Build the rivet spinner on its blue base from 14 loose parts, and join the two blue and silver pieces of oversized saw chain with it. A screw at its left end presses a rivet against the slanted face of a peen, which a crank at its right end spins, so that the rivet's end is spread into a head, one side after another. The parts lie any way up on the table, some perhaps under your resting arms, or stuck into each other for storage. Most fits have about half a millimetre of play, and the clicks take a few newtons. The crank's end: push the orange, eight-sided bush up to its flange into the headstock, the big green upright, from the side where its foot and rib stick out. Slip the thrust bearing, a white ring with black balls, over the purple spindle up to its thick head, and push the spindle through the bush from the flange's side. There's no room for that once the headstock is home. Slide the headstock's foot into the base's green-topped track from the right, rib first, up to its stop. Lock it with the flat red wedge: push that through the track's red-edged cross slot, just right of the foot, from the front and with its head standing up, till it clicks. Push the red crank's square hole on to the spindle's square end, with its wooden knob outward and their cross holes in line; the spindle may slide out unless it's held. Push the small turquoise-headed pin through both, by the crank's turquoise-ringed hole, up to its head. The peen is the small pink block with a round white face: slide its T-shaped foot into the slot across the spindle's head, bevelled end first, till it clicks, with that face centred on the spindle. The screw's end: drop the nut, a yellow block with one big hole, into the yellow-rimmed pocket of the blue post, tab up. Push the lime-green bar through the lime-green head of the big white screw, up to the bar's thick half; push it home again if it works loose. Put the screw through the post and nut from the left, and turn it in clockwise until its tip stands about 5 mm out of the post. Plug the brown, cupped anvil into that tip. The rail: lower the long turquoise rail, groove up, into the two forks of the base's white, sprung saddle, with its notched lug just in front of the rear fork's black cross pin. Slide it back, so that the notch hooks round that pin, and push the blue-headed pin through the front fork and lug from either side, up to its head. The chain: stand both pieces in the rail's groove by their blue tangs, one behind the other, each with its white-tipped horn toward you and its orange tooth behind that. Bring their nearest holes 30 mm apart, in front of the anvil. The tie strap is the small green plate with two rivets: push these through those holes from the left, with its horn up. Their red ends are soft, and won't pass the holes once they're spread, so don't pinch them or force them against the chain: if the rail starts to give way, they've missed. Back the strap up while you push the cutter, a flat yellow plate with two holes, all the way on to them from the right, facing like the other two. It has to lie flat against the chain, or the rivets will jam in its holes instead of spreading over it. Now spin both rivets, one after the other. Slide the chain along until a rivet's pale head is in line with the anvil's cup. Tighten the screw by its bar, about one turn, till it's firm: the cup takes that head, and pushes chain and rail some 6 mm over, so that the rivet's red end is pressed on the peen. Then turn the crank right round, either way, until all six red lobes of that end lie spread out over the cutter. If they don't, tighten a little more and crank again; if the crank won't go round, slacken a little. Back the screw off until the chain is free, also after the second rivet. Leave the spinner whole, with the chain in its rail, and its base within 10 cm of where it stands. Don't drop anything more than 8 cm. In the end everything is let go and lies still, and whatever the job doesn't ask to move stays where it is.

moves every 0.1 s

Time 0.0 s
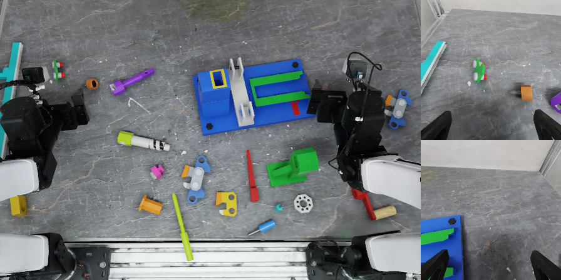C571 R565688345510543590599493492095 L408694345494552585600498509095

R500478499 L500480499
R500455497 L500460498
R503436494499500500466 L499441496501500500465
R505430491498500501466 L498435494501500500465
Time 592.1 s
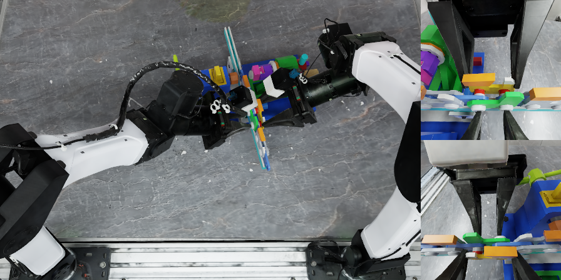C571 R519678323416551480480506598051 L514682321584550519522499403026

R491501498
R492500499499499501500
R494500499
R496501499
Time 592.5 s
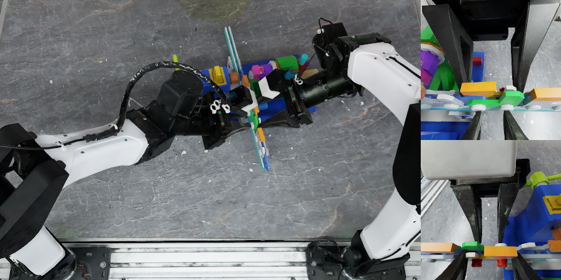C571 R518678322416551480480506598051 L514682321584550519522499403026

R497501500
R497501500
R497501500
R497501500
R497501500
R497501500
R497501500
R498501500
R499500500
R500500500
R500500500500500500514
R500500500500500500508
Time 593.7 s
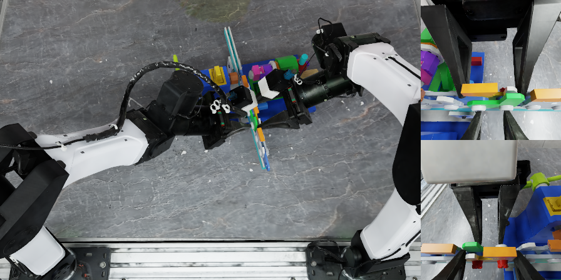C571 R517677322416550479480506598058 L514682321584550519522499403026

hold
R502502501
R502502500 L501498500
R502501500
R502501500
R502501500 L490495498
R502501500 L479492495
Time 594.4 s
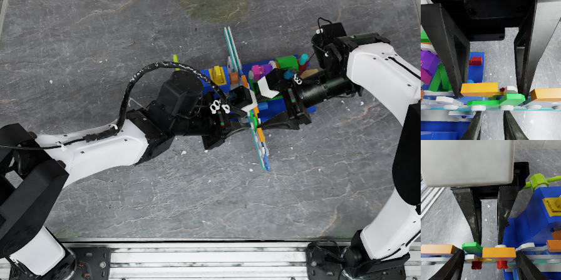C571 R517677322416550479480506598059 L513683321584551518522499402026

R514494503 L467485494
R525488506 L459477496
R527487507 L465478498
R525483504500501498495 L464484495
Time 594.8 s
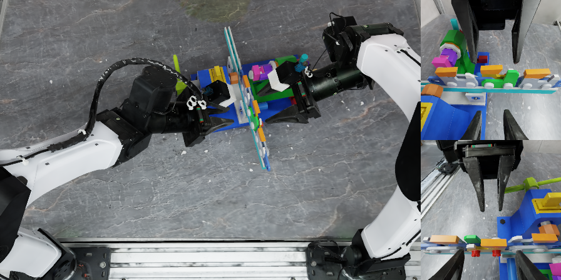C571 R522673324415550481480504598058 L503675322585547521524501403026

R518480496499500497495 L461492491498502503500
R514478494499500496492 L459496491497502504500
R511482492505502494492 L456501491497502503500
R508487490510504491492 L455507490497503503500
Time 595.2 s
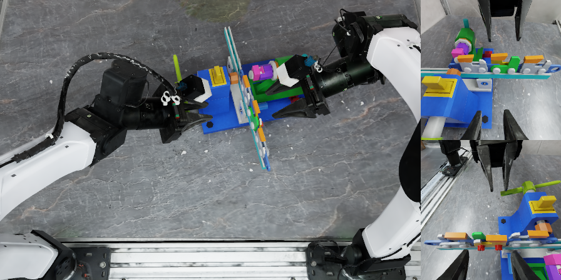C571 R524668323416551481480504598048 L491672323585548523525502403026

R507492490512505490492 L458513488497503503500
R506497494513507489492 L459517488497504502500
R504504496514508489492 L461517488498505501500
R503507497512508489492 L464517489498504501500
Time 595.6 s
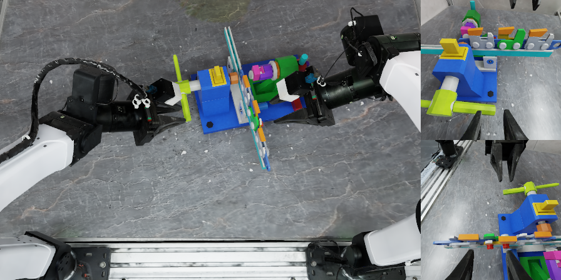C571 R524665317419558491484494599036 L478677323584550523526501403026

R503505498516509488492 L477511488498504501500
R503502500519511486492 L490505486499505500500
R503503497522513485492 L497501487499504500500
R504501499524514485492 L498500489498503500500
